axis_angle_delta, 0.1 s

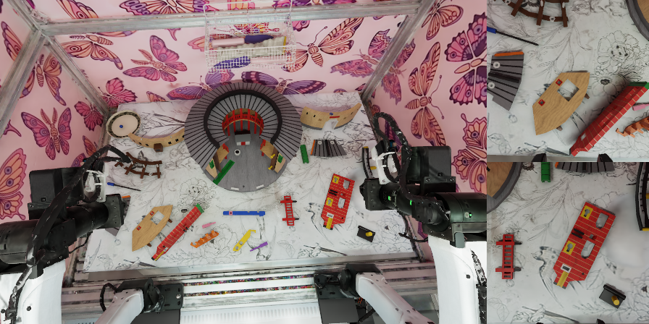R 210 -309 297, 46 0 -89, -1 -100 0, 30. L 211 308 301, 47 0 -88, 3 -100 2, 30. Camera 25 7 869, 44 -2 -90, -6 -100 -1

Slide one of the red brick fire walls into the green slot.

right position: -1.5 -0.1 0.2; rotation: -0.04 0.32 -0.95 1.1; gripper: 3.0
left position: -1.4 0.1 0.0; rotation: 0.91 0.42 0.00 1.0
